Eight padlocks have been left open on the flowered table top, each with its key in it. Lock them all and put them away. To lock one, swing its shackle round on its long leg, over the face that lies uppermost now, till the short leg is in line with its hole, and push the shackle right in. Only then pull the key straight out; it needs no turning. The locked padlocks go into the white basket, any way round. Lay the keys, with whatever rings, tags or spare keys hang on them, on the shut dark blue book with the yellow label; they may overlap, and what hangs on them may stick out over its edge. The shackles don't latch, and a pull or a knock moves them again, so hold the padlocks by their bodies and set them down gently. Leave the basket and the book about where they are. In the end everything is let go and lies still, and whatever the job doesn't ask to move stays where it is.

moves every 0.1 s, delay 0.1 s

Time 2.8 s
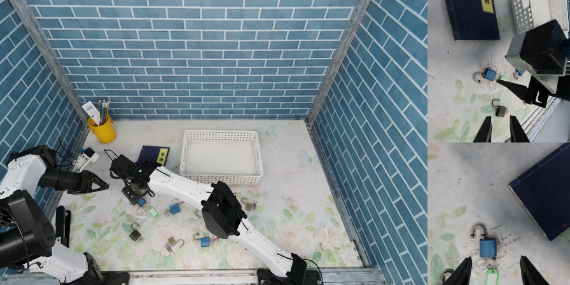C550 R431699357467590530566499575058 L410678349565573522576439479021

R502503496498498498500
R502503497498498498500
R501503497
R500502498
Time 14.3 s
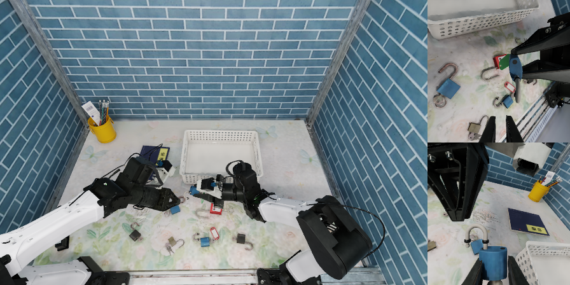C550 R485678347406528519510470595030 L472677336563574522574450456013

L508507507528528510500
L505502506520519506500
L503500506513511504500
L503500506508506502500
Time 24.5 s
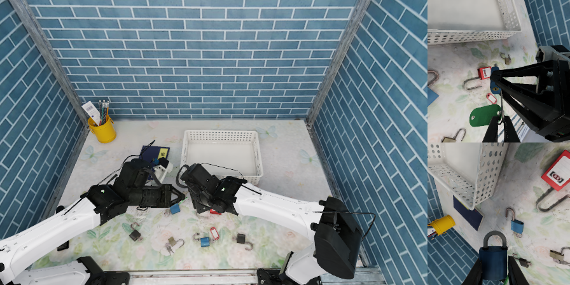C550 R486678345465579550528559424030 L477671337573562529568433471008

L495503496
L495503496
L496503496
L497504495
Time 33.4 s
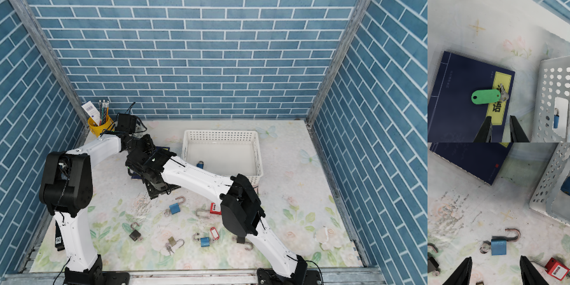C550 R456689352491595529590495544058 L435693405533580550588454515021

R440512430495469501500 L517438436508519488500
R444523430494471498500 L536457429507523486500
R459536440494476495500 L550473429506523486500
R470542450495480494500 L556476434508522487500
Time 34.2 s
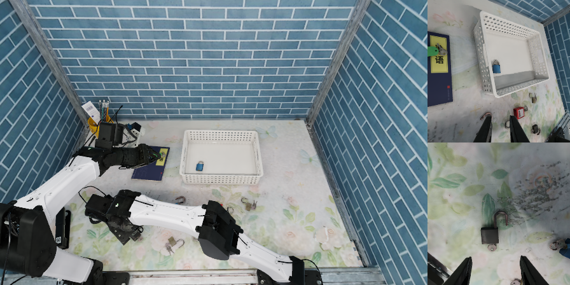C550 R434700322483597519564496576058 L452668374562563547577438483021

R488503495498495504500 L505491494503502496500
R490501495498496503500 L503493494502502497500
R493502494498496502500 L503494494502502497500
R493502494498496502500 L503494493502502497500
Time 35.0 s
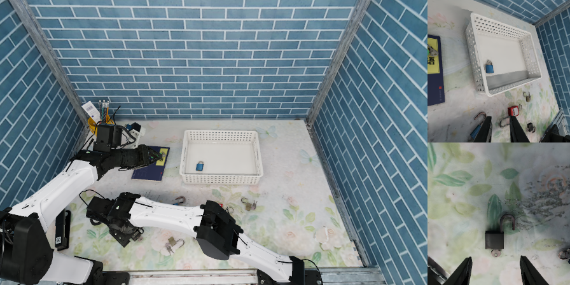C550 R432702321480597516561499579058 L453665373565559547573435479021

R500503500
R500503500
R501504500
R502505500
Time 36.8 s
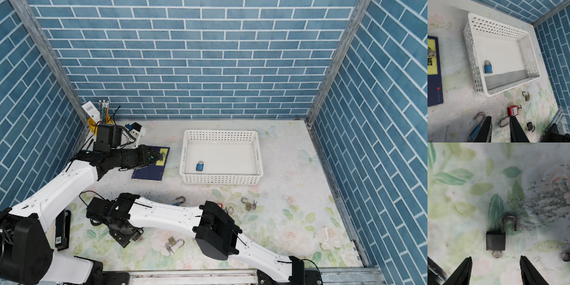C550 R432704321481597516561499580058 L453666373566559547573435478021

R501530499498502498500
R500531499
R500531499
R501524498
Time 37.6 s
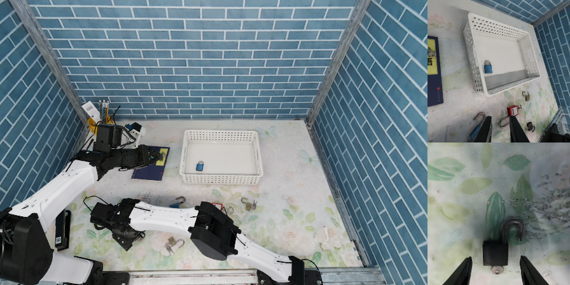C550 R432711321482597515561499579058 L453666373566559547573435478021

R502512497
R502511498
R502509498
R501504500
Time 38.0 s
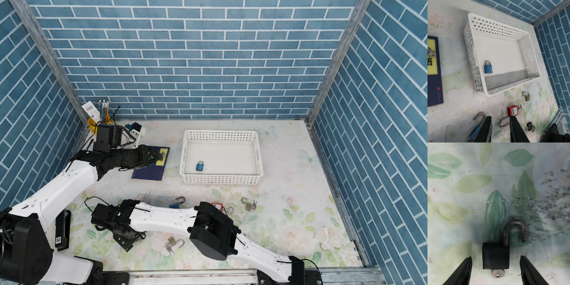C550 R432713320483597515562499579058 L453666373566559547573435478021

hold
hold
hold
R500499500500500500460
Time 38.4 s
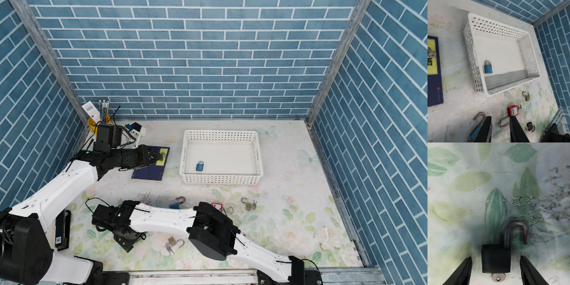C550 R432714320483598514562499579058 L453666373566559547573435478021

R500499500500500500460
R500499500500500500460
R500499500501500500470
R500499500501500500470
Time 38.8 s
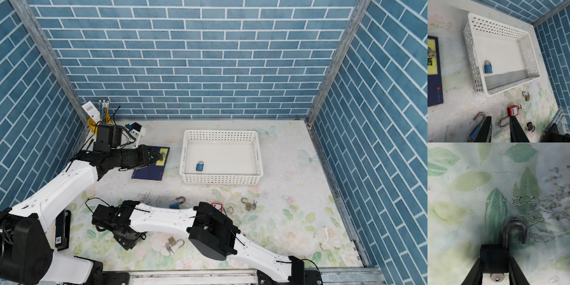C550 R432714320483598514562499579031 L453666373566559547573435478021

R500499500501500500470
R500486501
R500474501500500501490
R505455503499494504490
R507440505499487508490
R527433511500477515490
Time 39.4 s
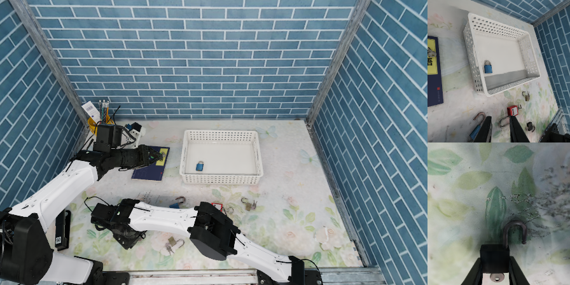C550 R434711320484598512559500581031 L453666373566559547573435478021

R544425521502469523490
R556426530510461532490 L503500489500499501492
R549429537518454541490 L505498478500499501492
R544437537530448545490 L510495456500499500495
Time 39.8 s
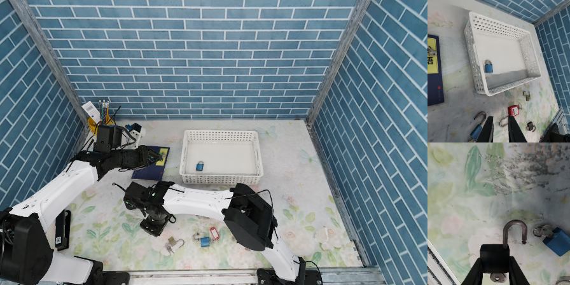C550 R456699326472596505541507591031 L454667371565560546574436479015

R541442534539445545490 L514484440
R540442533548447541490 L515482434503498498500
R539438533554449539490 L514485437502497499500
R529441528551457532490 L514497459500495499500
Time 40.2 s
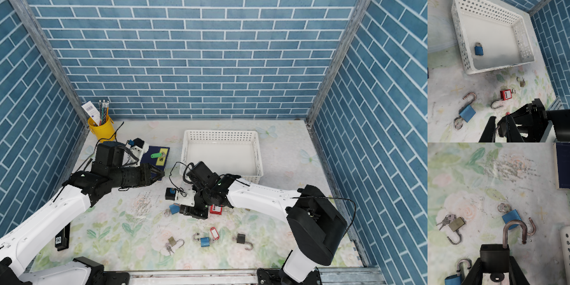C550 R482689339437577510497485599031 L460664349567558546573437474013

R521447521545464526490 L514507477498494500500
R502463513536472519490 L513514499497493500500
R490477506529477515490 L514513512499493499500
R485482501521483511490 L511505517502494498500
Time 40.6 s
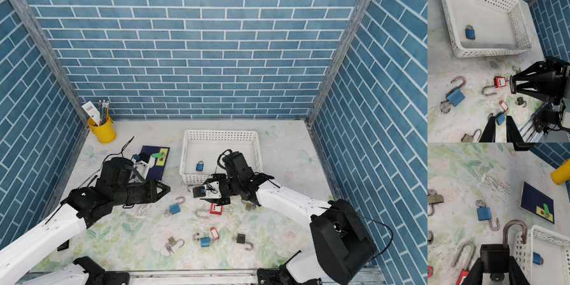C550 R490683347422561515480453586031 L465669343565562544575437478013

R487482501514488509490 L509499515503496497500
R489482500510492508490 L506493511504497497500
R491483499508494507490 L506491508504498497500
R492484499506494506490 L505492506503498497500
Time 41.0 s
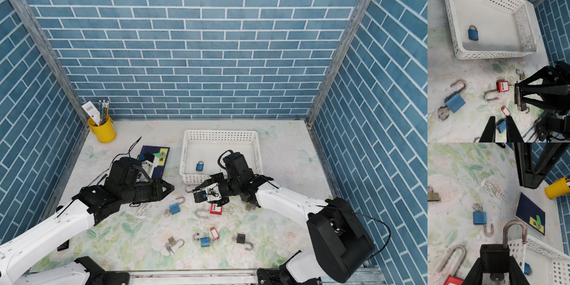C550 R488682347419557515477446581031 L467671345564562545575438480013

R494486498505495506490 L504492505503498497500
R495487499504496505490 L502492505503498497500
R496489499503497504490 L502492504503499497500
R498492499502499502490 L502493503502499498500
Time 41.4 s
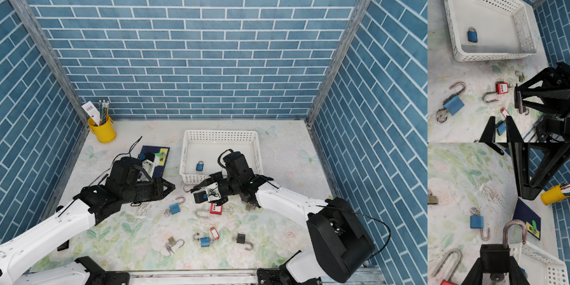C550 R487680347417553513476443578031 L468671346564561546575437479013

R499494500 L502494502
R500495500 L501495501
R501496501 L501496501
R501497501 L500496501
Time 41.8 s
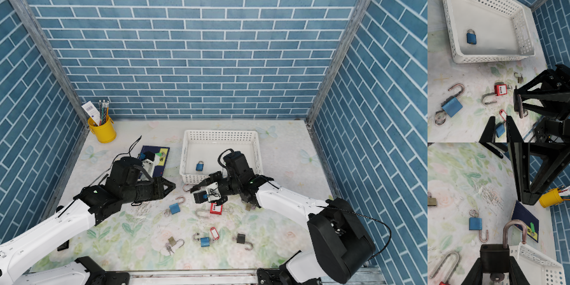C550 R486679347416552513476441577031 L468670346564560547575437480013

L500497501
L500497500
L500497500
L500497500
L500497500
L500497500
L500497500
L500498500
L500498501
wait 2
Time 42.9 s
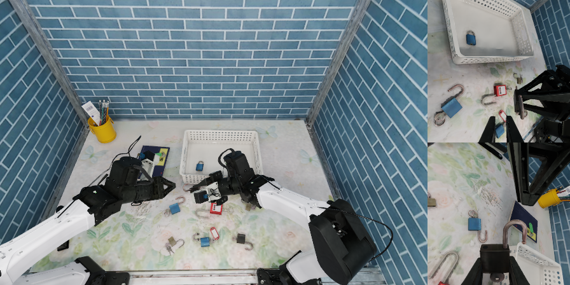C550 R486678347415552513476441577031 L468670346564560548574436479013

hold
hold
hold
hold
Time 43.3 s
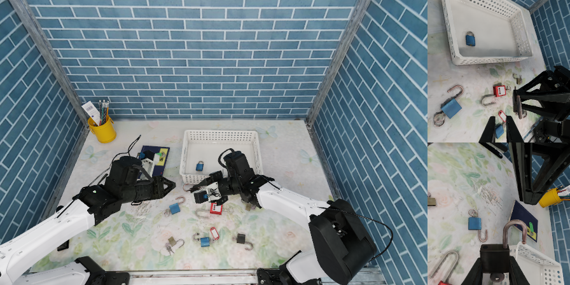C550 R487678347416552514476441577031 L468669347565559548574436479013

hold
L506496506491490491500
L511491513482480481500
L514496515472471474500
L515503515465467471500
L510513508464469475500
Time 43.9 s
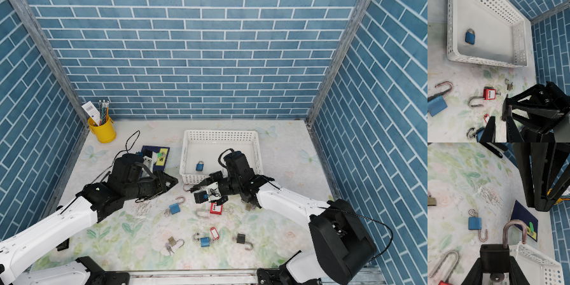C550 R487679347416552514476441577031 L471668349565558550565424503013

L505519503466472479500
L502514500477481486500
L501510500486488491500
L501509500492493496500
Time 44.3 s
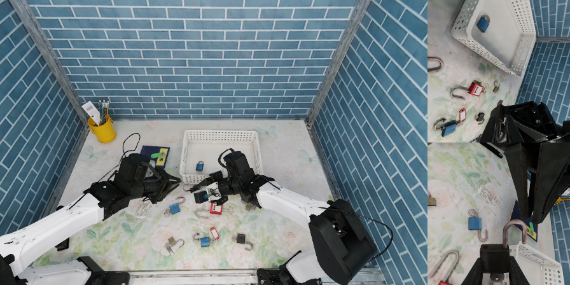C550 R487678347416552514476441577031 L472671350564559549545419538013

L500510499495496498500
L500510499496498500500
L500510499497499500500
L499511499
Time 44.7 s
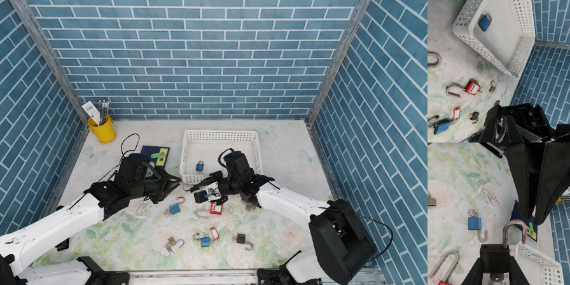C550 R487678347416552514476441577031 L473671351564559549540420543013

L499509498
L499506498
hold
hold
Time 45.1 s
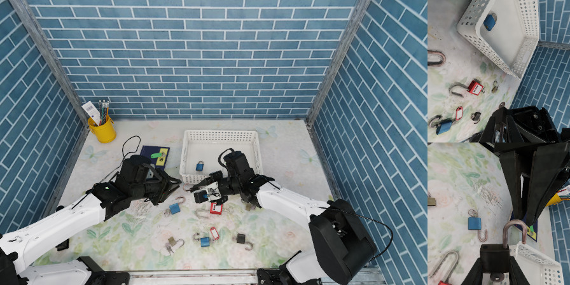C550 R487678347416552514476441577031 L472673350564560548541421545013

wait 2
L507500495500504500500
L514500490501508500500
L517500486501509500512
L517499485501509500512
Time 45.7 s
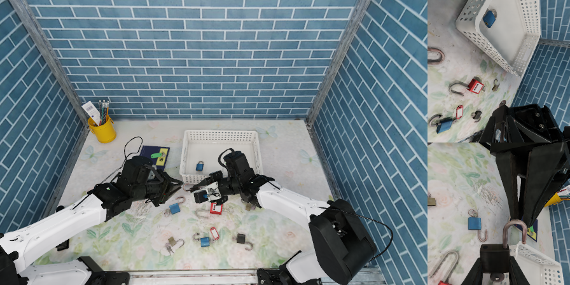C550 R487678347416552514476441577031 L475674348565560546543421544017

L515498485501509500507
L515499484501509500500
L514499483500509500500
L515500482500509500500
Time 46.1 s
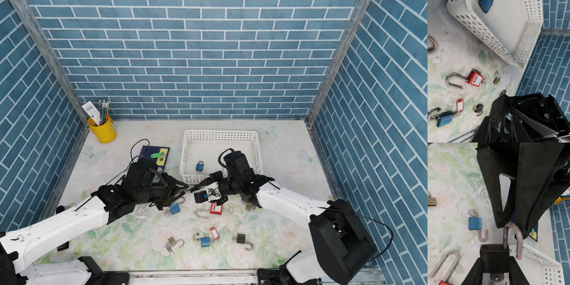C550 R487678347416552514476442578031 L479673345568560542545421541024

L507498482500507501500
L500496483499505501500
L495495488499503502480
L492495490500502502481
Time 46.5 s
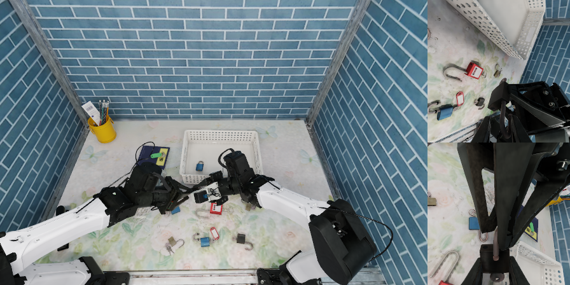C550 R487678347416552514476442578031 L481673340570560539547420539013

L490497494509506509492
L489498496519510515500
L488499496531523522500
L489500496539534526500
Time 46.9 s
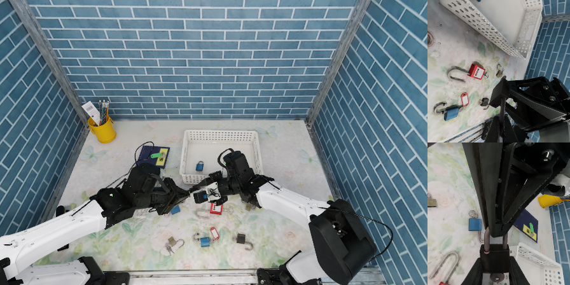C550 R486678346415552513476441577031 L480672340568561540554421528005

R501502501 L493501501542537527505
R501503500 L497502504541537526500
R501503500 L503503506530527517500
R501503500 L509503508520518510500
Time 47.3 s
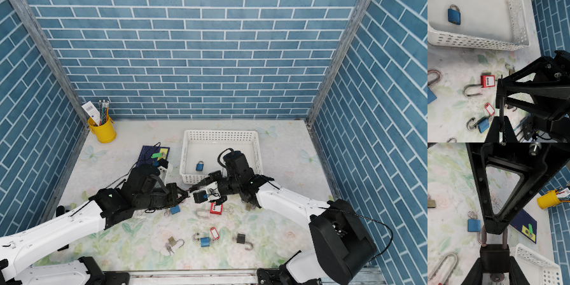C550 R486678347416552514476441577031 L479673340566563541574437476005

R500502499 L511505510511510504500
R500502497 L510507511508506503500
R500502497 L506508508505505504500
R498501495498498501490 L503509504503504505500
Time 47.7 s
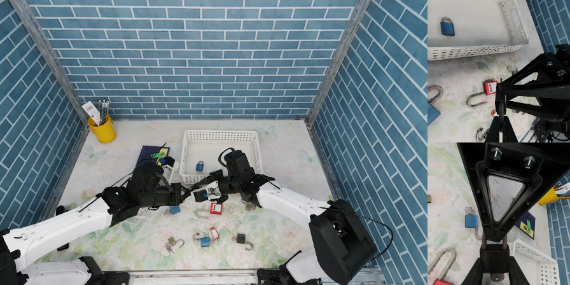C550 R487678349417553517477440576031 L482675343567561541573439471005

R496500493498497502490 L495505496502504506526
R495499493498497502490 L488501489501504507526
R496499495499497502490 L487492489500504504516
L488481490499504500500
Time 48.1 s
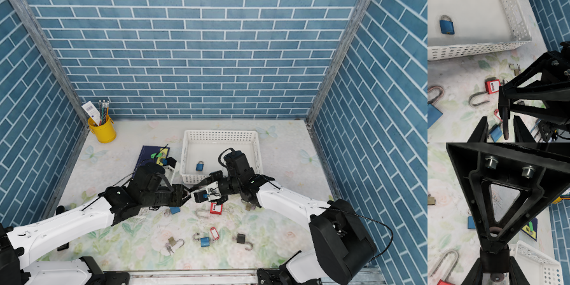C550 R486678346416552513476442578031 L480676342566564539575442469030

R500501502492507500490 L489478492499504499500
R501501502483514500490 L490479492498505499500
R501502502468526501490 L491484495498503499490
R502501503457536500490 L492490496497502499490
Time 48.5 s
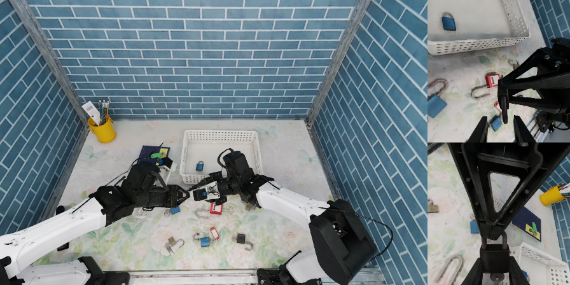C550 R485678345416552512483452586031 L478673340567564537574441469026

R503501504449545501490 L494490495497501499494
R504497506446551502490 L495486493496502499500
R505495508446555504490 L500487494496502498500
R507495509447557505490 L504488497496502497500
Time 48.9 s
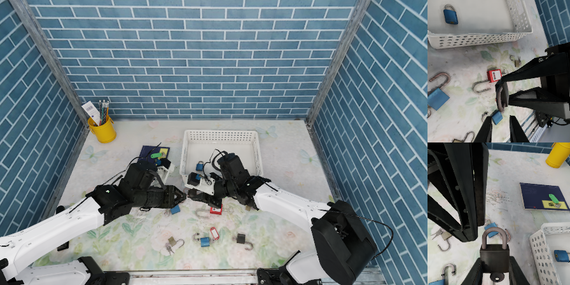C550 R484679344421559516522502598031 L477673338567567533575440471021

R507496510448559507490 L507493500496501497500
R508496510449560508490 L509497502496501497500
R507495510451561510490 L508496502497501497500
R507494510453563511490 L506492502499501497500
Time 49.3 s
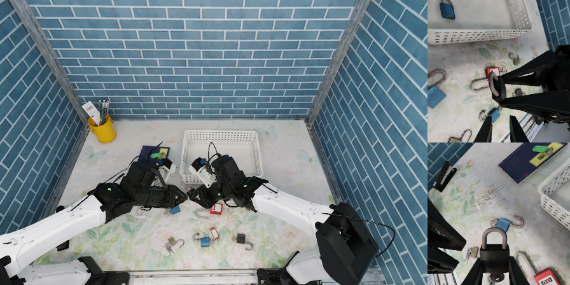C550 R485680343428566523564548560031 L478675338567568530575439473021

R508493510456564513490 L505488502500501496500
R508492511458565515490 L505488502501501497500
R509491512460565516490 L505488502501501497500
R508490513463565518490 L505488502501501497500
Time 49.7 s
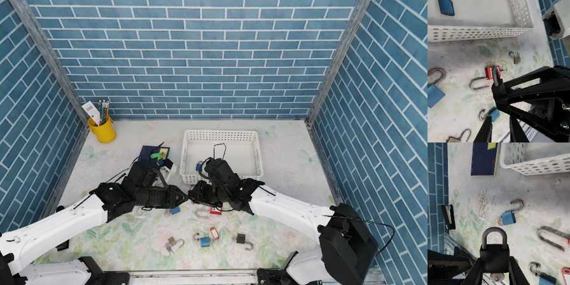C550 R484680342436571529572569491031 L478675338567568530574438473021

R508490513470558516490 L504490502
R508490513477550514490 L503493501
R506488513487534509490 L502497500
R506487514496522505490
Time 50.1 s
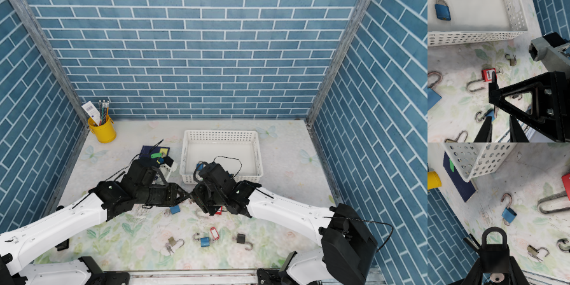C550 R485681342443574535547565440031 L479672339569566530572437472020

R505487513501513502490
R506491512504509500490
R506491511505507499490
R506491511506506498490
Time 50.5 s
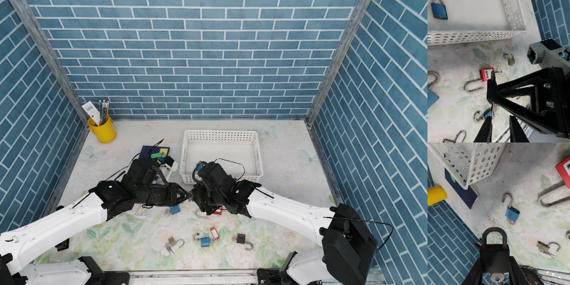C550 R485680342443574537540564434031 L480672338570566529572436472020

R505491510506504498490
R504492507505503498490
R503496504503501498490
R503500501
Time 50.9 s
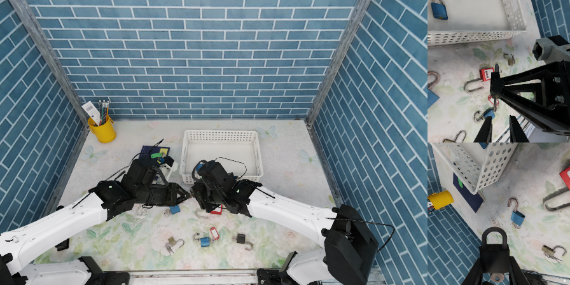C550 R485677345445572543537567436031 L480672338570566529572436472020

R502502500
R501502499
hold
hold
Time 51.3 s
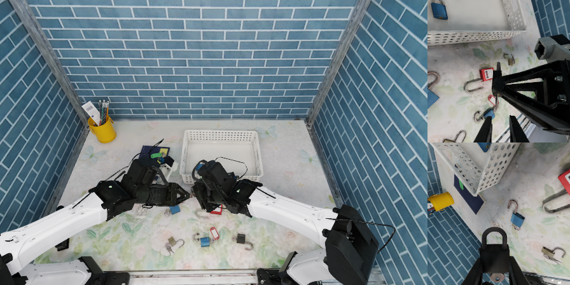C550 R486678345446573543539566436031 L480672338570566529572436472020

hold
hold
L500505504501502496500
L501510507501504492500
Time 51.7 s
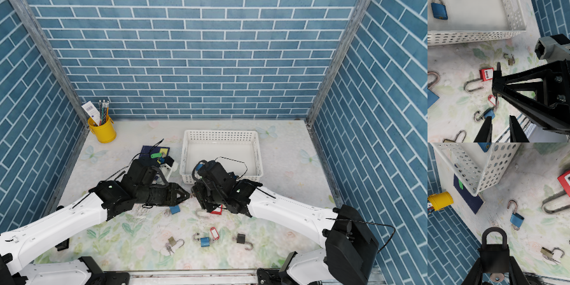C550 R486678345446573543539566436031 L479672339570565529572436472020

L503516507500503495500
L506519502499502499500
L510513498
L509509497
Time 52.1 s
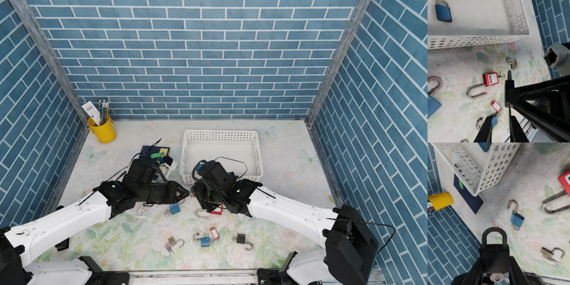C550 R486678345447573543539566436031 L479676342571564530570434474020

L510505497500503498492
R497499501 L511501497500503498492
R496498501 L509501496499503498483
R496497501 L507501495499503499487
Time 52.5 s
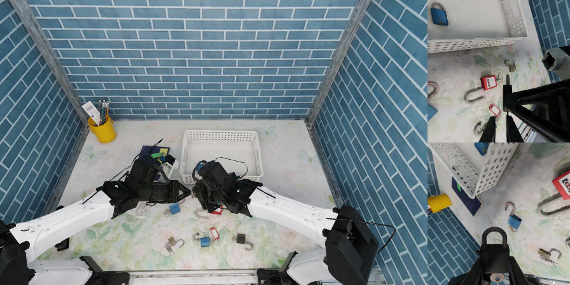C550 R487678345448574543540565436031 L481676344572562531569433473002

R496498502 L506501494499503499500
R499500501 L505499494
L505499494
R502503500 L505499494
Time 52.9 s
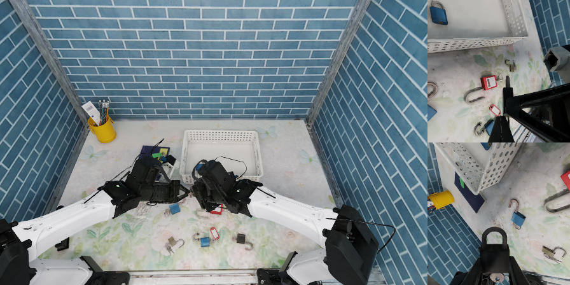C550 R485677345445572543539567437031 L481677344572562530569433473000

R502503500 L499503489498502501500
R502503500 L491508485496500503500
R502503499 L486507481496500503500
R502503499 L482505477496500503500
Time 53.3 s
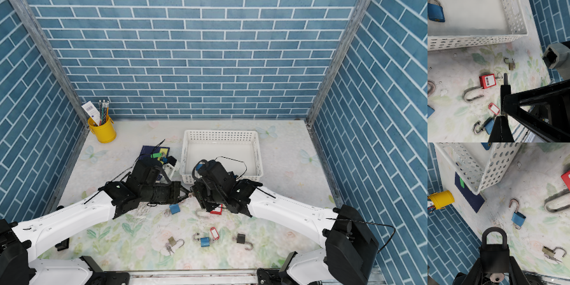C550 R485677345445572543539567437031 L481677341572563529569433473000

R502502500 L484495481499501501500
R502503500 L488488485501501499500
R502503500 L490492487
R501503499 L489497487
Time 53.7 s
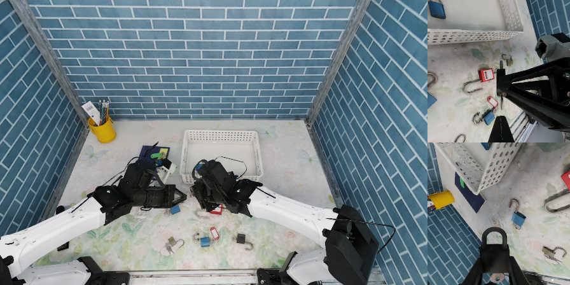C550 R485677345445572543539567437031 L478673338573561530568432471000

R501503499 L491503490
R502502500 L492507491497501502500
R502502500 L493509493497501502500
R501502500 L494509494498501502500
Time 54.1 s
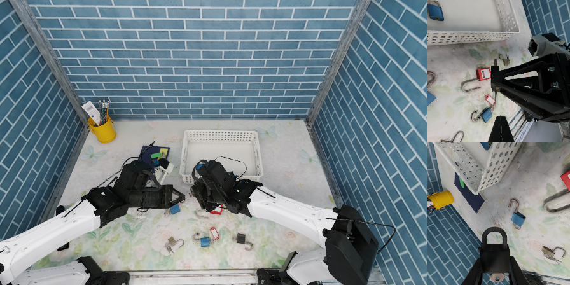C550 R486677345445572543539567437031 L478671337574560530567432470000

L494508494498501502500
L495508494
L495506495
L496503497
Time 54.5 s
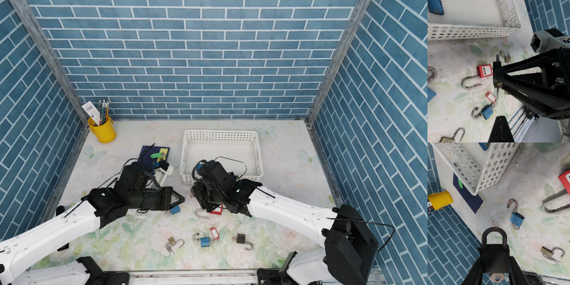C550 R486678345446573542539566436031 L477673335574561528567432471000

L498501499
hold
hold
hold
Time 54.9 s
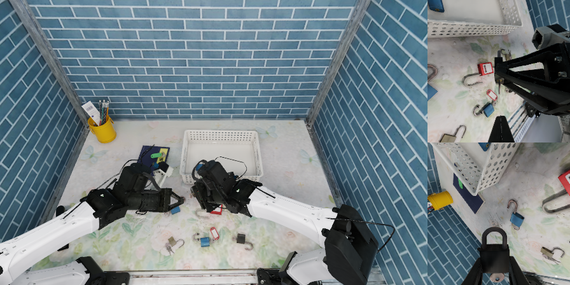C550 R486678345446573542539566436031 L477673334574562528567432471000

L502498505500499500520
L505495509501499500520
L509493515502499499514
L513490522503499498500
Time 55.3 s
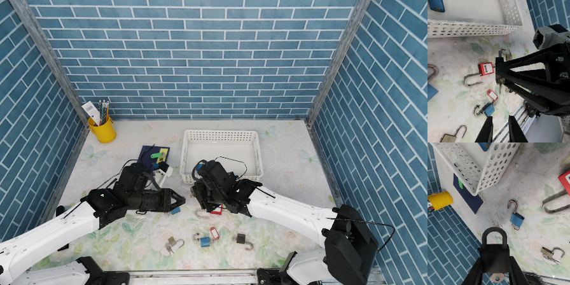C550 R486678345446573543539566436031 L477674335573562527568433471019

L514488525504499497500
L514486526505499496500
L515489521505499496500
L516493516504498497500
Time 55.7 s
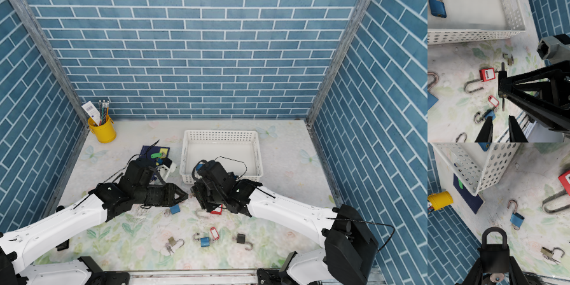C550 R486678345446573543539566436031 L479674340573562528569433472019

L514501510502499498500
L512507507500498500500
L509505504500499500494
L507502502500500500494
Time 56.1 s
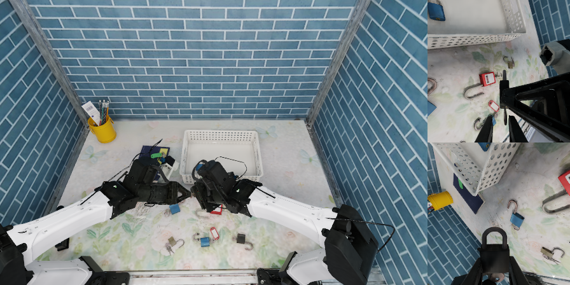C550 R486678345446573543539566436031 L481677342573563528569433472017

L505499502501499499483
L505499503501499499486
L502501503
L502502503
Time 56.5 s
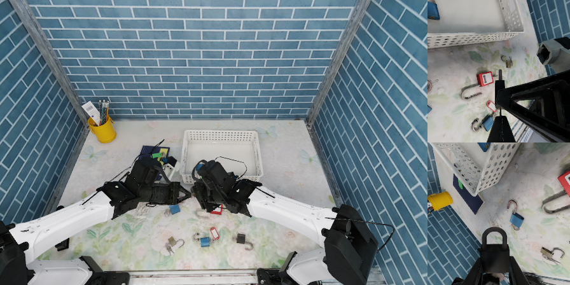C550 R486678345446573543539566436031 L482676341574562527567432471001

L502502503
L502502503
L502502503
L501501503
L500501502
